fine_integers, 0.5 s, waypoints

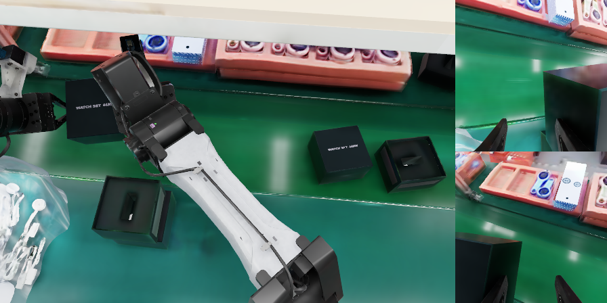R 458 147 238, 71 31 -63, 35 -93 -6, 51. L 428 316 208, 58 -30 -76, -3 -94 35, 52. Camera 85 -41 769, 45 4 -89, 9 -100 0
45822,14708,23819,-26271,-4350,-12312,5129,42759,31586,20809,26582,1087,8525,5189

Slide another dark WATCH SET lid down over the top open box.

38441,15655,26553,-26094,-4004,-12154,5204,37255,26409,25965,24743,-653,8448,5232
